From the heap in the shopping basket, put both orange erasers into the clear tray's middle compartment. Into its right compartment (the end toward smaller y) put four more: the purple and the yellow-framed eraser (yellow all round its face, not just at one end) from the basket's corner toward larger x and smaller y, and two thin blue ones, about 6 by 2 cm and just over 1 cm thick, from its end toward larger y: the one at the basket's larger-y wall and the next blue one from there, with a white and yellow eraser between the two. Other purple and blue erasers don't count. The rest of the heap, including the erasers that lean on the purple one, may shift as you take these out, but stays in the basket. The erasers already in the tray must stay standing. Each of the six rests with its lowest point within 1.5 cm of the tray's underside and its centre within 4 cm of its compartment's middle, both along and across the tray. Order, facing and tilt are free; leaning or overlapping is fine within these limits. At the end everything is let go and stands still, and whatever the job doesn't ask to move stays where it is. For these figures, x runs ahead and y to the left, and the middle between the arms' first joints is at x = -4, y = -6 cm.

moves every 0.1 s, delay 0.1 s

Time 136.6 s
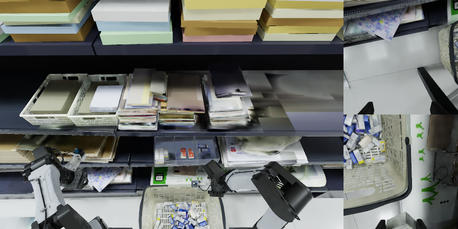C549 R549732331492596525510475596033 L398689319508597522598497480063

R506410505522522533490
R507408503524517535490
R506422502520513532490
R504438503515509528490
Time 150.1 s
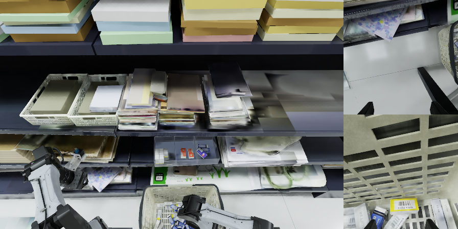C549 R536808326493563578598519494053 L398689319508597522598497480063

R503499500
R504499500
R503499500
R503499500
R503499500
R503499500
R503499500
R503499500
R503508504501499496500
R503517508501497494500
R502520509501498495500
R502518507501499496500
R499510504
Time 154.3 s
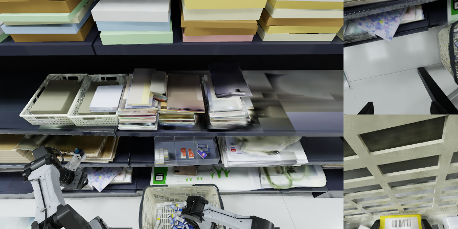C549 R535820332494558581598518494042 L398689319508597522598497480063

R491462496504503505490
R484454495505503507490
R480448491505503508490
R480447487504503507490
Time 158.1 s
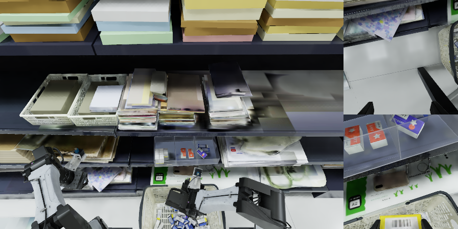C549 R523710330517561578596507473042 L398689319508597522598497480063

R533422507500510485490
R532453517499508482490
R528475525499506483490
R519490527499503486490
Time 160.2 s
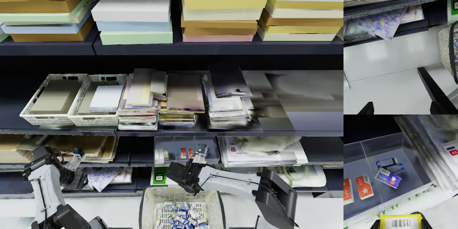C549 R532691343535558573593489464042 L398689319508597522598497480063

R503496502502500498490
R508496509
R514496515501501498490
R519502525499500497490
R519505530497499498490
R518509534495497498490
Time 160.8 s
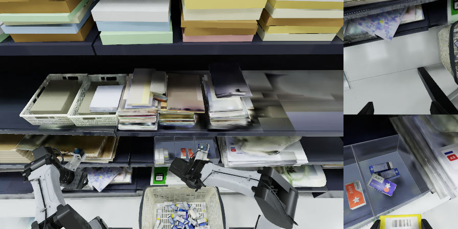C549 R537693348539558571591486462042 L398689319508597522598497480063

R515512536494495498490
R509512535492493500490
R503514534489491502490
R499518528486490504490
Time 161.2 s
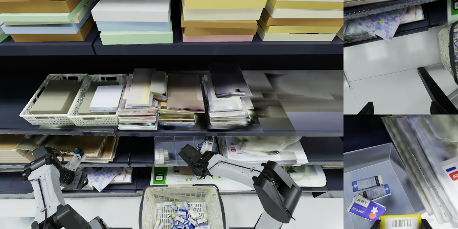C549 R545697358541562567591480463042 L398689319508597522598497480063

R497519525484489505490
R495517520484490506490
R495516517484490506490
R494512511487491505490
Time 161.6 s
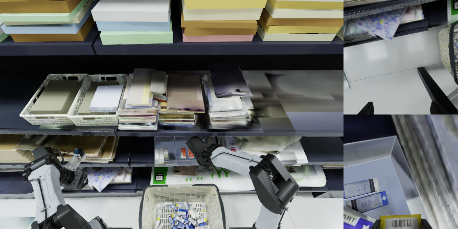C549 R549705365536574557593476472042 L398689319508597522598497480063

R494509507489493505490
R493503504493495504490
R492499504497496503490
R492497504499497503514
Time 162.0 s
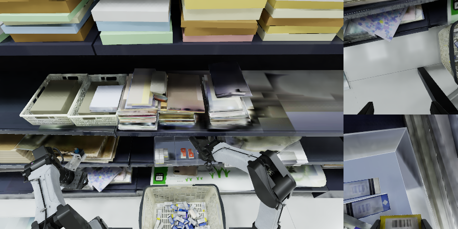C549 R549708366531580551595476479042 L398689319508597522598497480063

R493496504500498502507
R494496504
R495496504
R496496504
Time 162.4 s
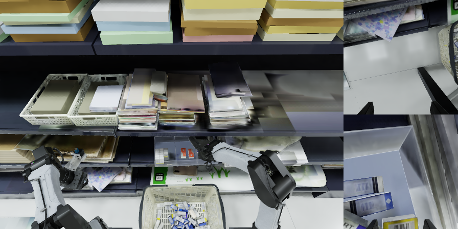C549 R549709366530581550595476481049 L398689319508597522598497480063

R496496504
R496496504
R497496504
R498496504502500500500
R497496503
R497496503
R499496504
R499496504
R499497504
R499496504
R499496504
R499496504
R499497504
R499496504
R499496504
R499496504
R499496504
R497481503510504501500
R496465502518506501500
R492456497524508500500
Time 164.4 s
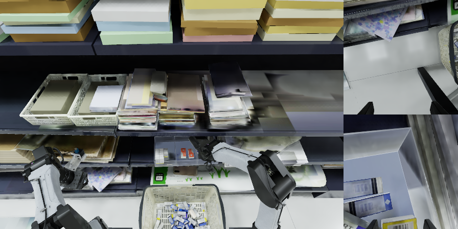C549 R549708366532579552595476479049 L398689319508597522598497480063

R491451491527509500500
R492453479527510499500
R495457471525511497500
R486463458519509499500
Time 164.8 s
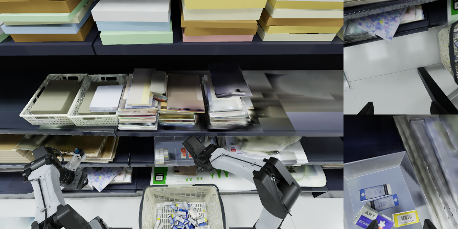C549 R543696364535565567593481470049 L398689319508597522598497480063

R478467449514507500500
R472474440508505500500
R471478436505505500500
R483491441499507499500
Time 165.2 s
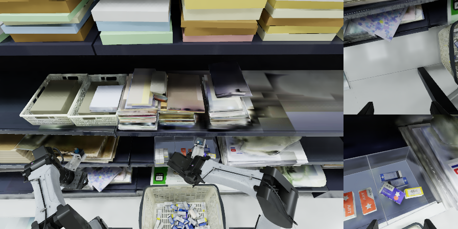C549 R530687349534557575594487467049 L398689319508597522598497480063

R495502446494508498500
R511501466495507496500
R518499481496505495500
R518498491497504495500
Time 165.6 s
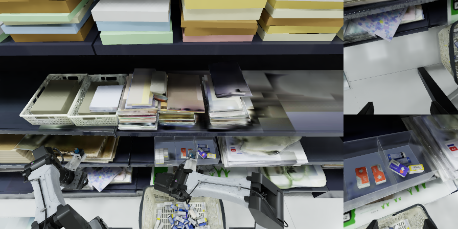C549 R523686335535558574593487466049 L398689319508597522598497480063

R514499493498503496500
R512499494498502496500
R510499495498501497500
R510500496498501497500
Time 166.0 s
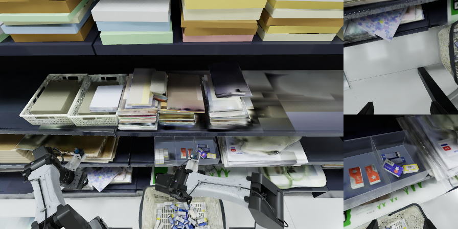C549 R525686334538557573592485464049 L398689319508597522598497480063

R509500495498501497500
R509500495498501497500
R509500495498501497500
R509500496498501497500
R510500496498501497500
R509500496498501497500
R508500496498501498500
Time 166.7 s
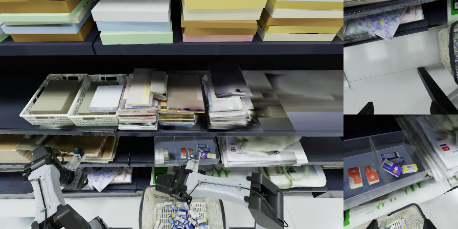C549 R525686334538557573592484464049 L398689319508597522598497480063

R508500496498501498500
R507500496
R507500496
R507500496
R507500496
R507500496
R506500497
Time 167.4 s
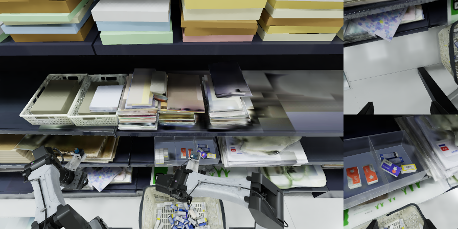C549 R526686334539557572592483464049 L398689319508597522598497480063

R505500498
R503499498
R502499499
R502499499
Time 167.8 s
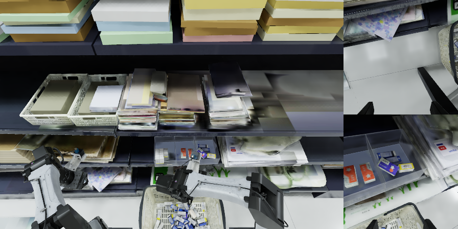C549 R527686333540557571591482463049 L398689319508597522598497480063

R502499499
R501499499
R501498499
R501498499
R501498499
R501498500
R501498500
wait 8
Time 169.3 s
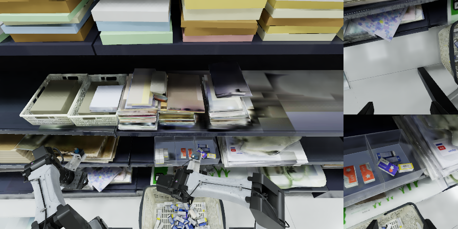C549 R527686333540558571591482463049 L398689319508597522598497480063

hold
hold
hold
hold
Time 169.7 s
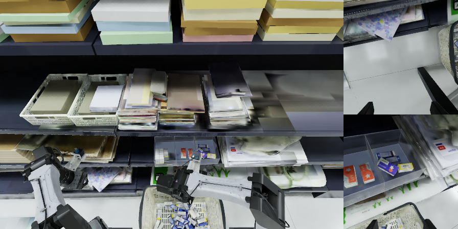C549 R527686333540558571591482463049 L398689319508597522598497480063

done
